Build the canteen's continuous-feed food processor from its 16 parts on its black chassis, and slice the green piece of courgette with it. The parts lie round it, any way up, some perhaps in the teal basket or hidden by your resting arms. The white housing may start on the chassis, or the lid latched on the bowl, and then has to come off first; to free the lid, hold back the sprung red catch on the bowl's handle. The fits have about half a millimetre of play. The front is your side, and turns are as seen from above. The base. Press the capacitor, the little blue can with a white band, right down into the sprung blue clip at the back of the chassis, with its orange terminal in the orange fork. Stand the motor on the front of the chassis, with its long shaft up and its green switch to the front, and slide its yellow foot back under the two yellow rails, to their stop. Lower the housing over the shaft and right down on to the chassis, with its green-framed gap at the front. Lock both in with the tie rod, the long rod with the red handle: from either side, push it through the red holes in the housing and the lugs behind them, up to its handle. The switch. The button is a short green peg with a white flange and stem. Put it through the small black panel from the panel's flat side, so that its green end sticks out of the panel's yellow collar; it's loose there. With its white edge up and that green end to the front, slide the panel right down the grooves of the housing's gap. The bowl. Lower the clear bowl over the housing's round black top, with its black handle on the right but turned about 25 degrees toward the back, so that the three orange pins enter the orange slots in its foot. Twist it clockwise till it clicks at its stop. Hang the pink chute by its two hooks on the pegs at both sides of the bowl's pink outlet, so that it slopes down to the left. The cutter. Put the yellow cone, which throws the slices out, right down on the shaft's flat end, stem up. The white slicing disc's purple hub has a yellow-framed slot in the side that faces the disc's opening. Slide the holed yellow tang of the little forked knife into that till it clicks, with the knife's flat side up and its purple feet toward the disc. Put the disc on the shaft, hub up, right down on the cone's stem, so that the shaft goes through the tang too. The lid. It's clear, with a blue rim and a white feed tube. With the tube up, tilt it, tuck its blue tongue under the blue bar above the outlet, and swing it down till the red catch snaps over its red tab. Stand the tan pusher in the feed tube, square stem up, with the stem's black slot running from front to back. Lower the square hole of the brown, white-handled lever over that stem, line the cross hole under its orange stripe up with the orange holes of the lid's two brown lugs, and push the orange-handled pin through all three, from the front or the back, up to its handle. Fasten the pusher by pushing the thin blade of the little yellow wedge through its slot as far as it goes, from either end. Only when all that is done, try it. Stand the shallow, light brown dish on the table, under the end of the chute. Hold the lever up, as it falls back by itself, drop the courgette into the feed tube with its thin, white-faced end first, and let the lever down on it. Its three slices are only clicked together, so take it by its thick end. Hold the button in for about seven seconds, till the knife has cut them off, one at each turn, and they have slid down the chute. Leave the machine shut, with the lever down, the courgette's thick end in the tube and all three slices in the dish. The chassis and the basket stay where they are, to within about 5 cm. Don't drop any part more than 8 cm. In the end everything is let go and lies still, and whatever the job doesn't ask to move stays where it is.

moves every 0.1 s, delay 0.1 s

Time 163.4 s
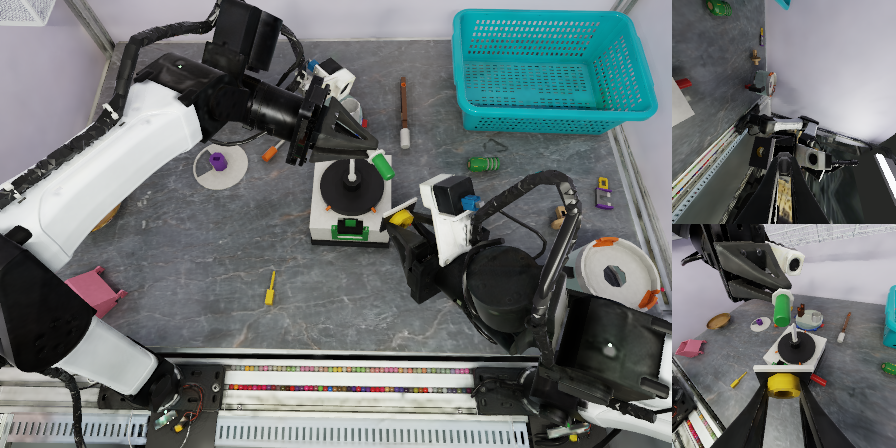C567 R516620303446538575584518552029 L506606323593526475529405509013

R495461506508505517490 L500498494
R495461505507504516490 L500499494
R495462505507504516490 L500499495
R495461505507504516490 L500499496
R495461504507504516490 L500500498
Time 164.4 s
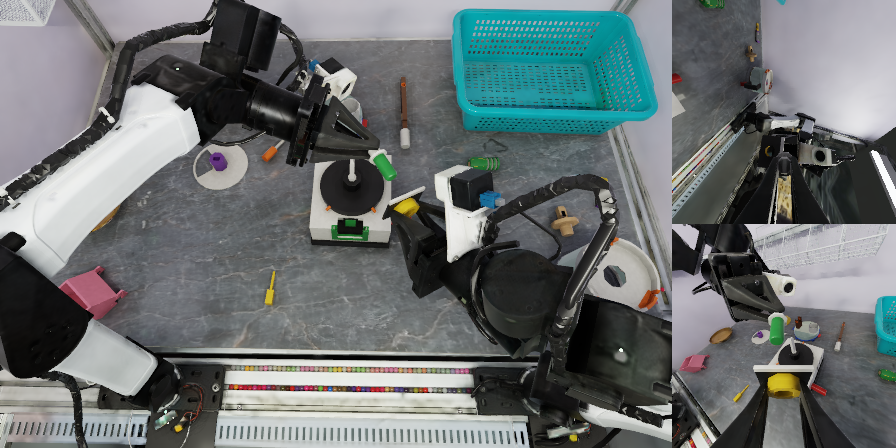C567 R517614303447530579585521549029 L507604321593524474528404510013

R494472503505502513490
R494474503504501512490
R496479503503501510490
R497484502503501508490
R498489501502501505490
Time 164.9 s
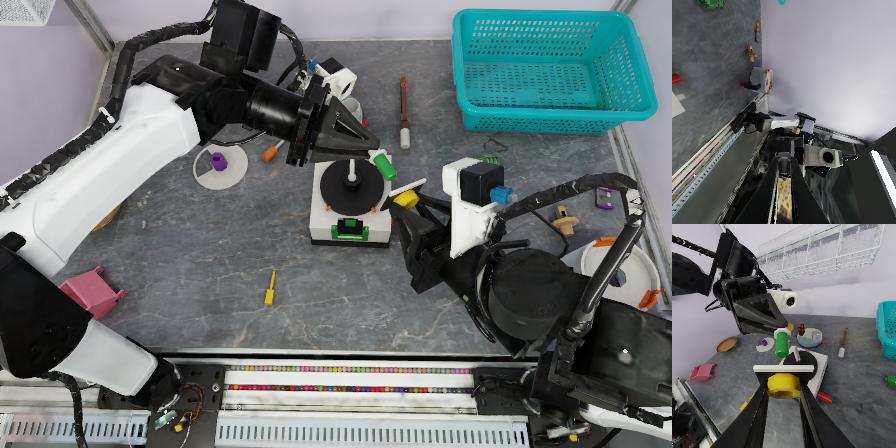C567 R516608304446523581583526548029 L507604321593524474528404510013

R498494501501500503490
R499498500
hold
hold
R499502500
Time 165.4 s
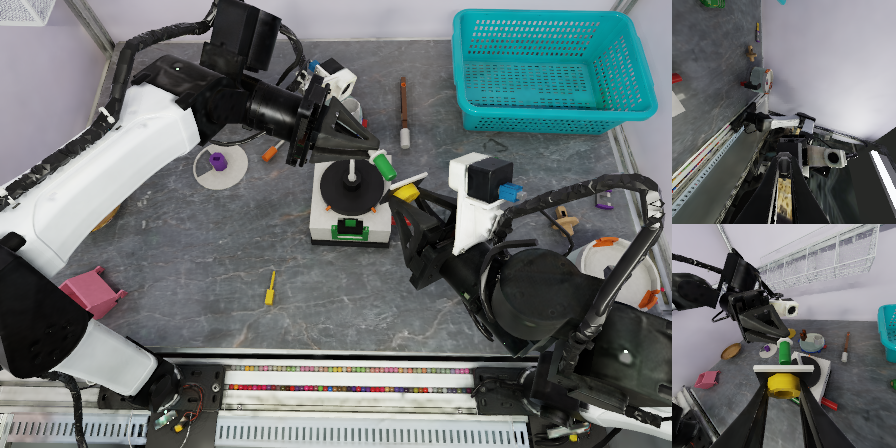C567 R515606304445519582583529548029 L506605321593524473528405511013

R499502500
R499502499
hold
L501499498
L503498495501501500490
L503497495
L503496494502501499490
L503495494
L503494494503500499490
L502494496503500499490
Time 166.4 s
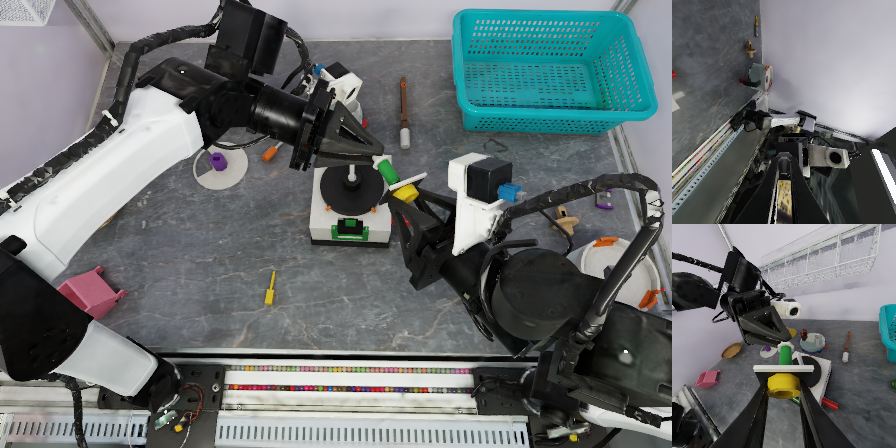C567 R515606304445519581582529549029 L508604319593524471528405510013

L501495499503499500490
L500497502
L500497502
L500497502
L500497502
L500497502
L500497502
L500498502
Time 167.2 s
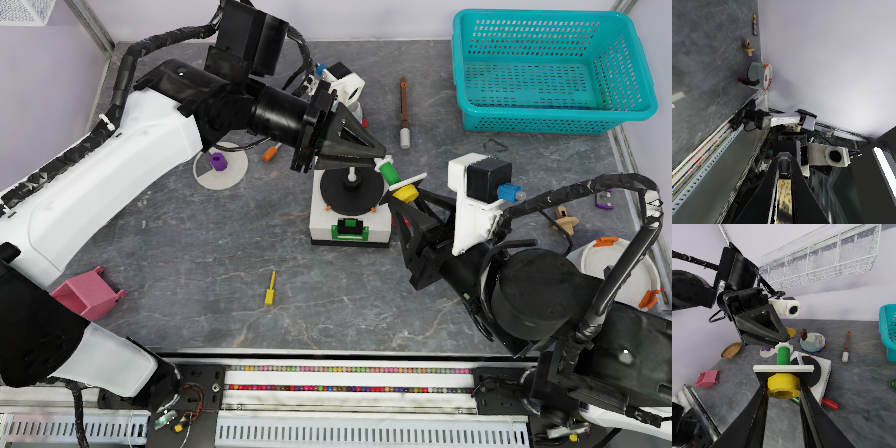C567 R515606304445519581582529549029 L508603318593525471528404508013

hold
hold
hold
hold
hold
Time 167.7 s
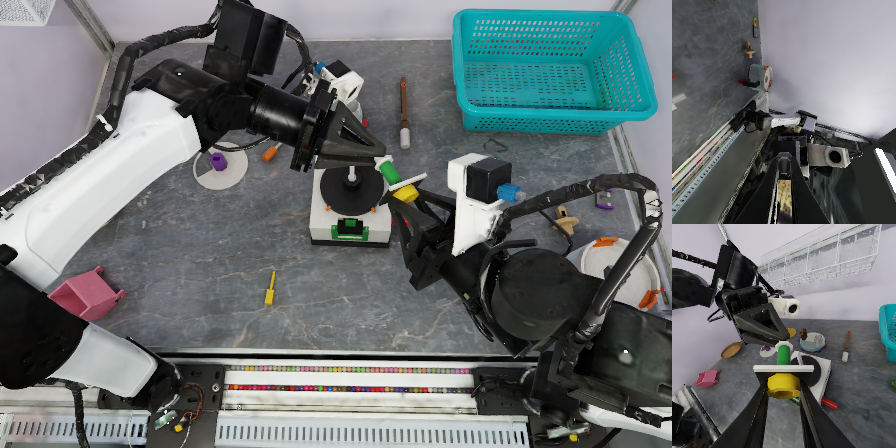C567 R515606304445519581582529549029 L508603318593525472528404508013

L501500497500498499490
L502500495500496499490
L501501493500495499490
L502502495499496499490
L503503497
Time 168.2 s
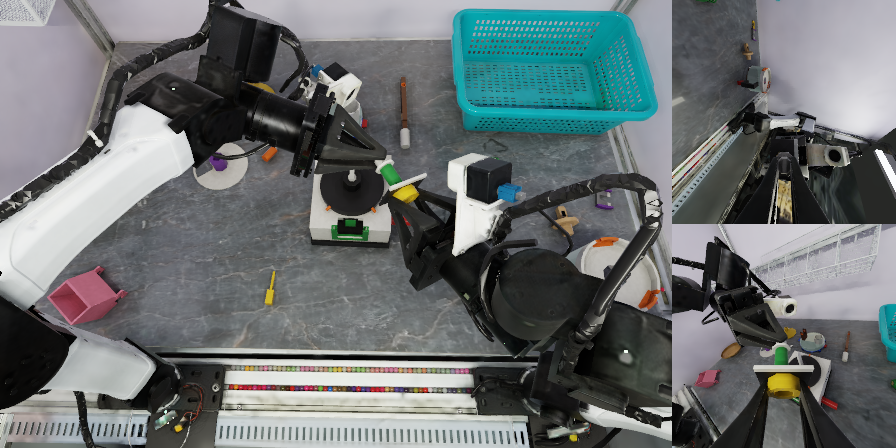C567 R515606304445519581582529549029 L508602316594524476527404508013

L505505496
L505506494
L504506494
L503505494
L502505493
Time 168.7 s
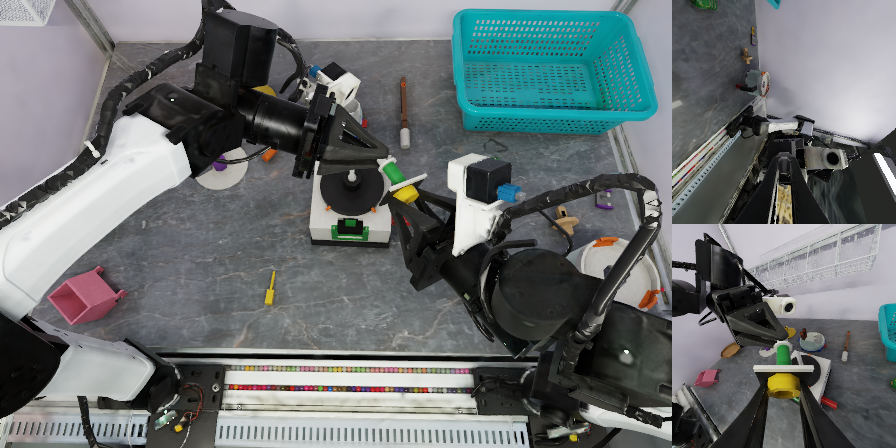C567 R515606304445520581583529549029 L509602317595524479526404508013

L502506493498503500490
L502506493498503500490
L502505493498503500490
L502505493498502501490
R500498501 L501504494498502501490
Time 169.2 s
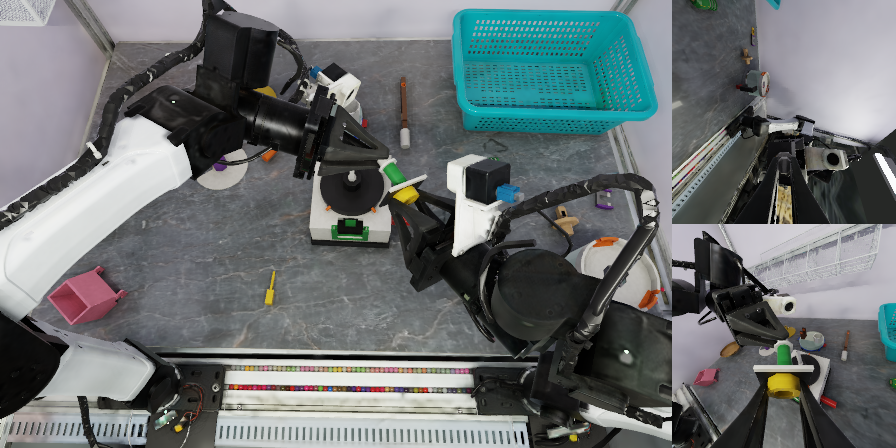C567 R515607304445521581583528549029 L509602317595524479526404508013

R500497501 L501503494
R500496501 L501502494
R500497501 L501502495
R500497501 L500505494498503499490
R500497501 L499508494497503498490
R500496501 L501507494497503498490
R500496501 L502503494497504499490
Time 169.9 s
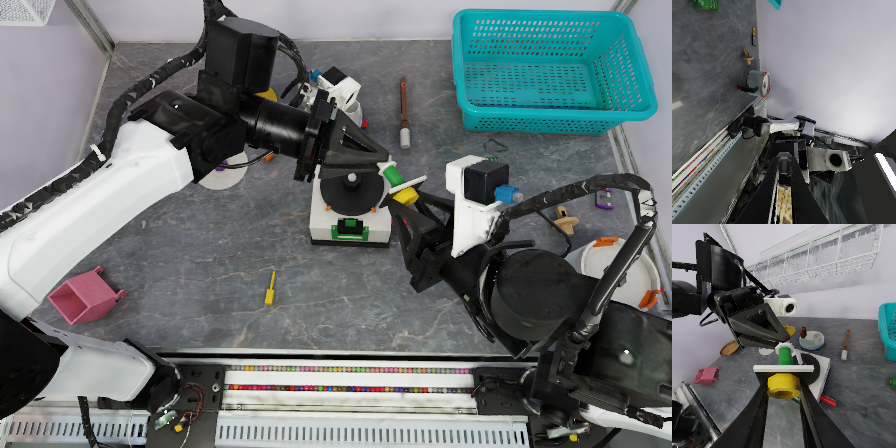C567 R515607304445521581583528549030 L509604317595524479526404508013

R500495501 L502496495498504498490
R500495501 L502495495498504499490
R500495501 L500494495498503499490
R500495501 L499494494498503498490
R499496501 L498495495498503498490
R499496501 L497497495498503498490
R499496501 L499499495498503499490
R499497501 L500500495497503499490
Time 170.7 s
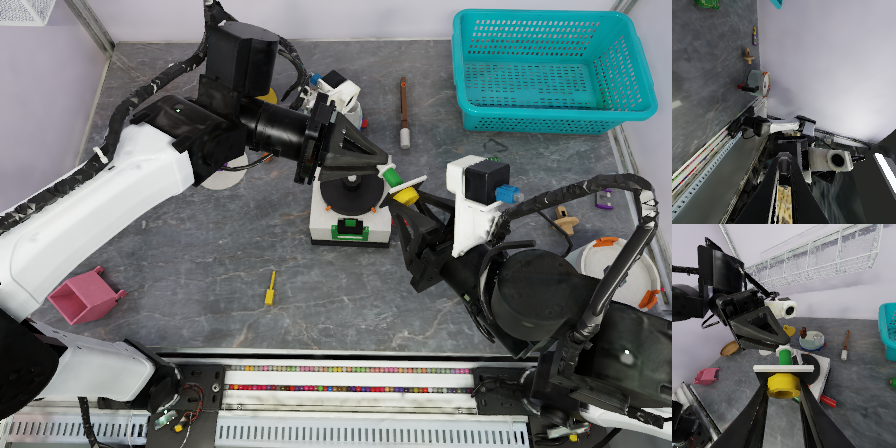C567 R515607304445521581583528549030 L509605316595523479525404508013

R499497500 L502500495497504499490
R499497500 L503499495497504499490
R499497500 L503497495497504499490
R499497501 L502495495497504499490
R499497501 L501497495497504499490
R499497501 L500498495498503499490
R499497500 L500498495498503499490
R499497500 L500498495498503499490
R499497500 L500498495498503499490
R499497500 L500498495498503499490
R499497500 L500498495498503499490
R499497501 L500498495498503499490
R500497501 L500498495498503499490
R499497501 L500498495498503499490
R499497500 L499498497498503499490
R499497500 L498498499498503499490
R499497500 L498498500498503499490
R499497501 L497498501498503499490
R499497501 L497498502498503499490
R499497500 L496498503498503499490
L497499503497503500490
L497501503497503500490
L497502503496503500490
R501503501 L498503503496502500490
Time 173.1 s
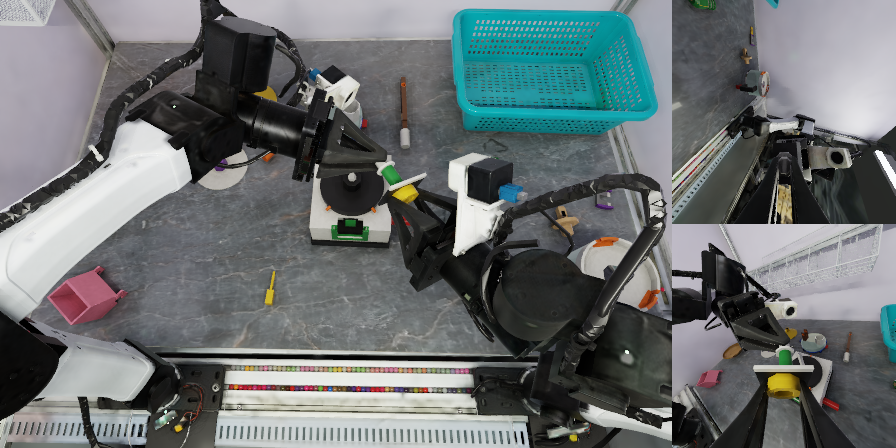C567 R515605304444519581582530549030 L508603316595522479524403507013

R501503500 L498504504496502500490
R501503500 L498505506497501501490
R502503500 L499504507
R502504500 L498503508
R502504500 L498502507
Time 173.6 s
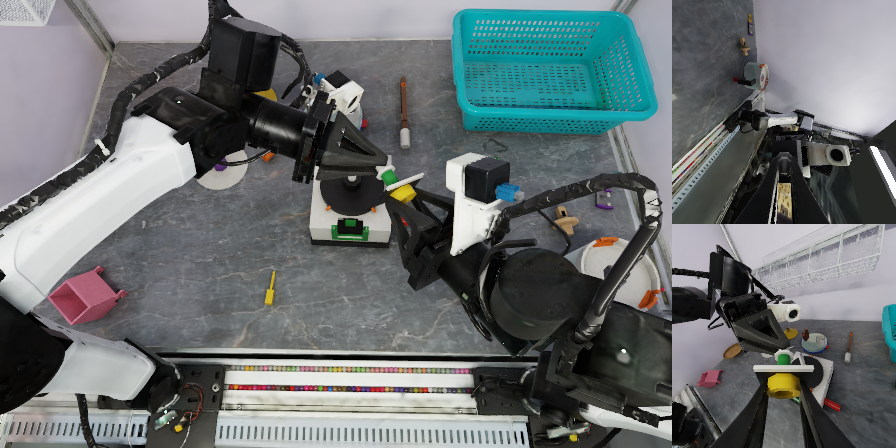C567 R514605304444519581582530550030 L509604315594521473524403510013

R501504500 L499502506
R502504501 L499501506
R502504500 L499501506
R501504500 L499501505
R501503499 L499501504
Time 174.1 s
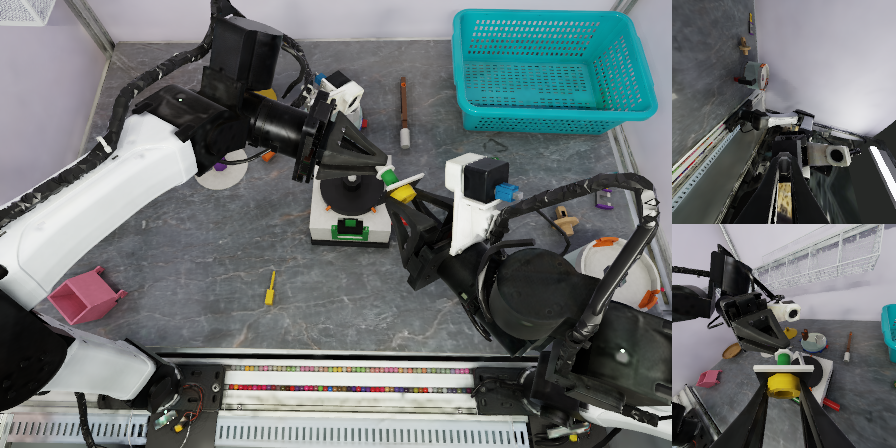C567 R514606304445519581582529549030 L509604315594521473525404510013

R501502500 L500500503
R501502500 L500500502
hold
R500502499
R500502499
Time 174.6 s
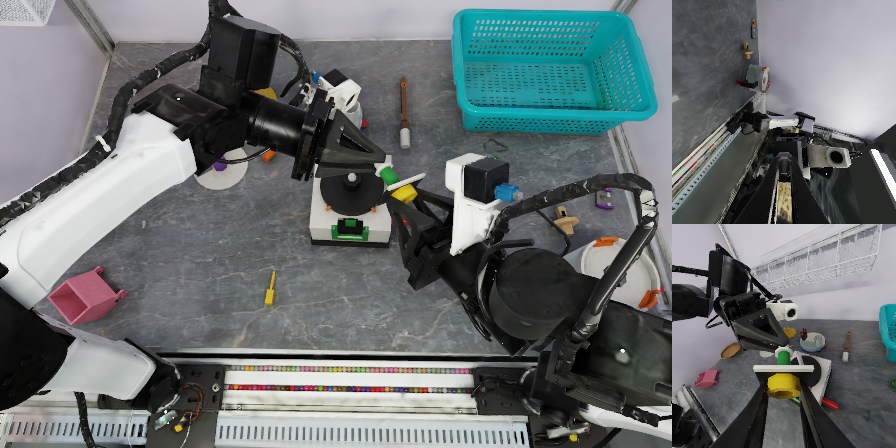C567 R515606304445519581583529549030 L508604317594522475525404510013

R500502499
R499502499
R499502499
R499502499
hold
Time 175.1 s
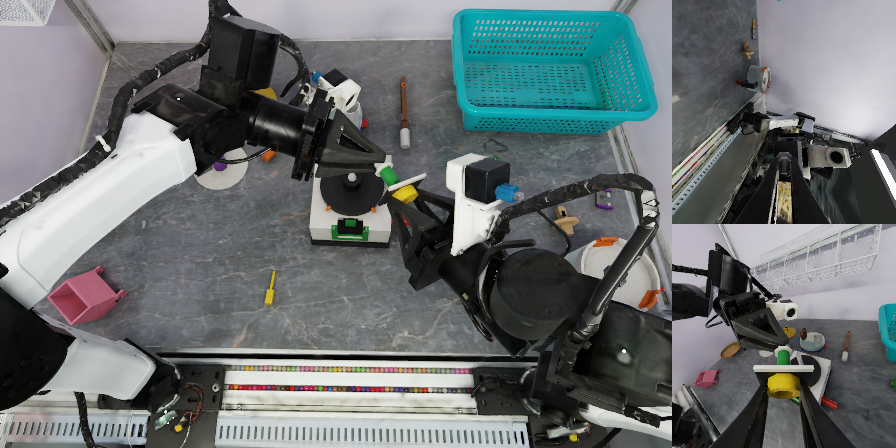C567 R515606304445520581583529548030 L508604317594522475525404510013

hold
hold
L502497499
L502496499
L502496500
L501496501
L501496501
L501497501
L501497501
L501497501
L501497500
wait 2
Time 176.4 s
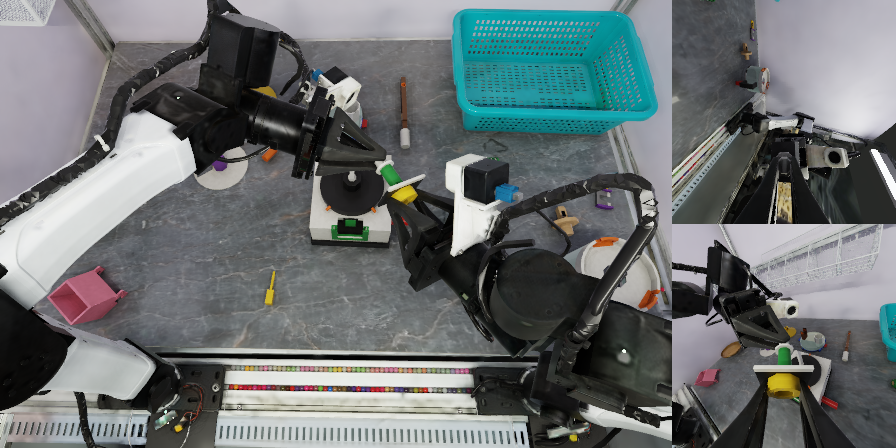C567 R515606304445520581582529549030 L508604317594522476525404510013

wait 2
L501500498
L502500497
L502500496
L502501496
L501501495
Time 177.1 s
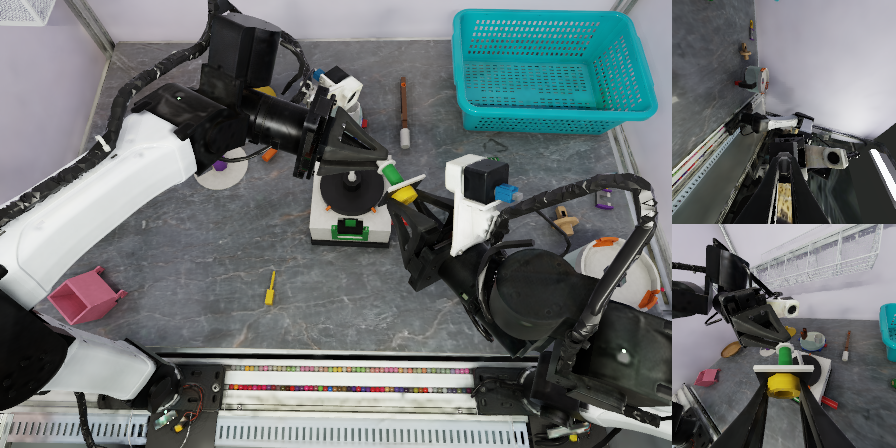C567 R515606304445520581582529549030 L509603317595522476525404510013

L501502494
L501502493
L501503492
L501503491
L500503490
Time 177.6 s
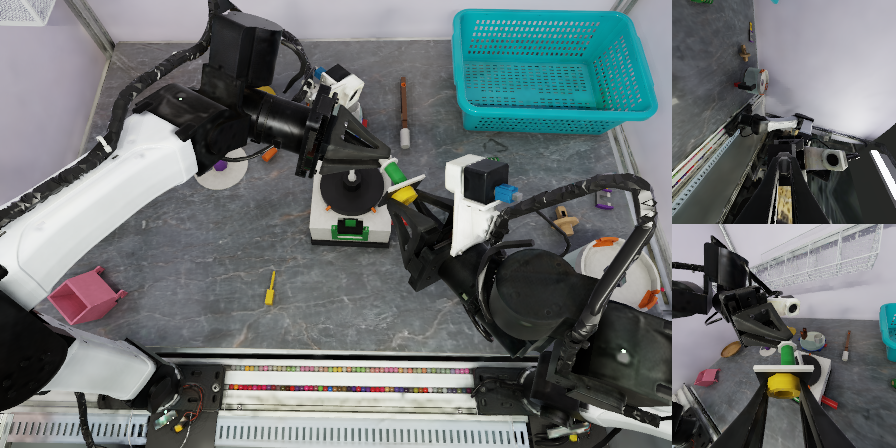C567 R515607304445520581582529549030 L510603317595522477524403509013

L500504490
L499504490
L499503490
L499503490
R500498501 L499502490
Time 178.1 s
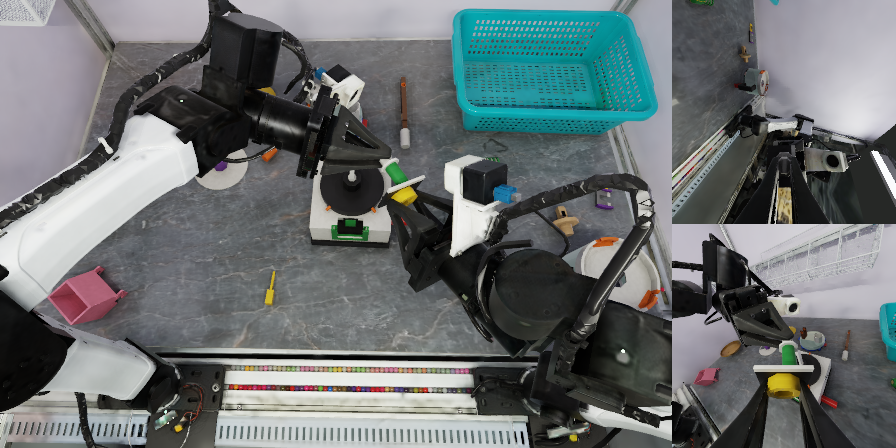C567 R515607304445521581583528549030 L510604317595522477525403509013

R500496501 L500501491
R500495501 L500500492
R500495501 L501500492498503500490
R501495502 L501500492498503500490
R501495502 L501500493498503500490
R501495501 L500500493498503500490
R501495501 L499501493498503500490
R501495501 L498501494498503500490
R501495502 L498501494498503499490
R501495502 L497502494498502499490
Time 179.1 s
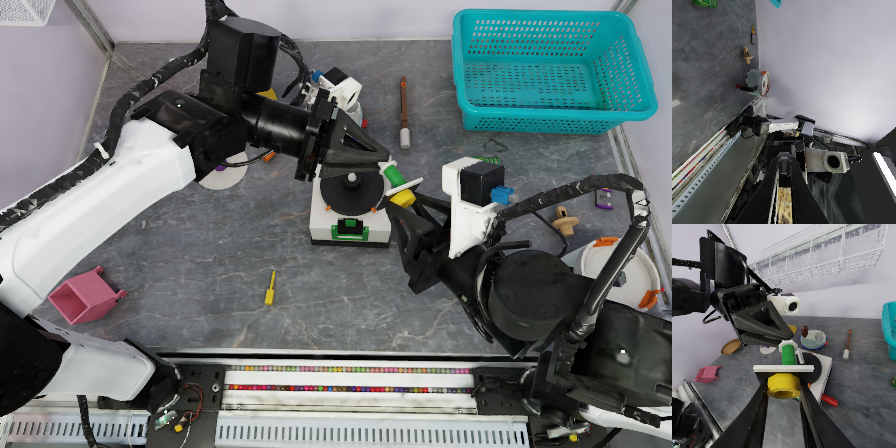C567 R515608304444521580582528550030 L509604317595523479525404509013

R501495502 L496502494
R501494502 L496501495498502499490
R502494503502502502490 L497501496498503500490
R502493503502502502490 L496501496498503500490
R502493503502502502490 L496501495498503500490
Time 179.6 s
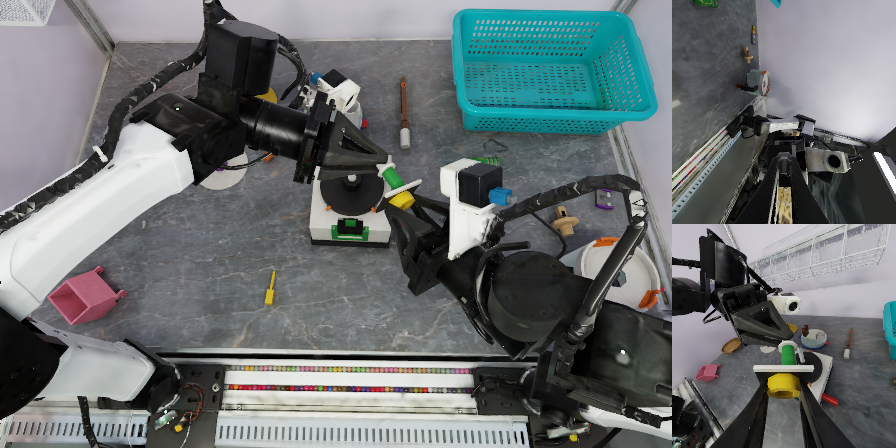C567 R514608303444522580582528550030 L509604316595523479525404509013

R502494503501502502490 L496501496498503499490
R502494503501502502490 L497500496498503499490
R502494503502502502490 L497500496498503499490
R502494503502502502490 L497500496498503499490
R502494503501502502490 L497500496498503499490
R501494503501502502490 L497500496498503499490
R501494503501502502490 L497500496498503499490
R502494503502502502490 L497500496498503499490
R502493503502502502490 L496500496498503499490
R502493503502502502490 L496500496498503499490
R502494503501502502490 L495500496498503499490
R502494503502502502490 L495501496498502499490
R502493503502502502490 L494501496498502499490
R502494503501502502490 L494501496498503499490
R501495502 L495500497498503499490
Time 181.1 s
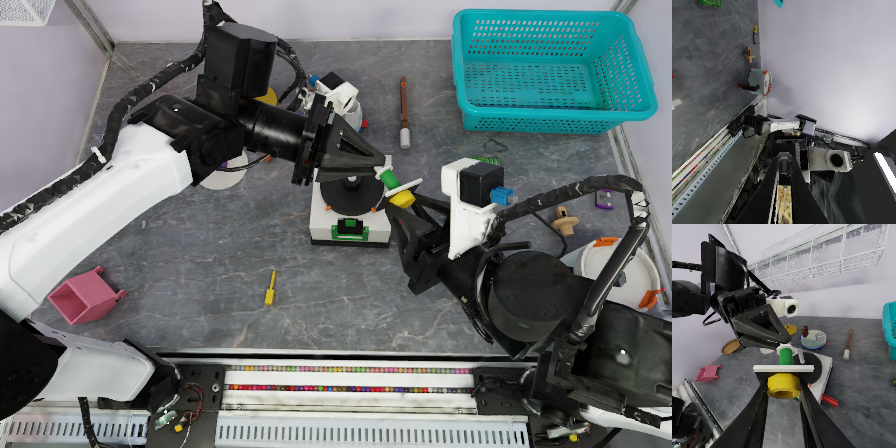C567 R514607303444521580582528550030 L508605316595523479526404509013

R500496501 L495500497499503499490
R500497501 L495501500
R500496501 L495501500
R501496501 L495501500
R501496501 L495501500
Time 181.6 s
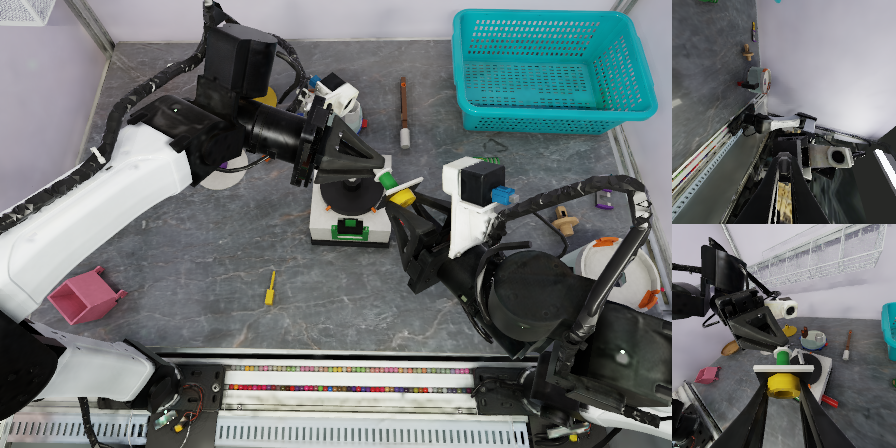C567 R514607304444521580582528550030 L508605315595523477525404508013

R502496501 L496500500
R502497502 L497499501
R503497503 L498499501
R504497503
R504497503
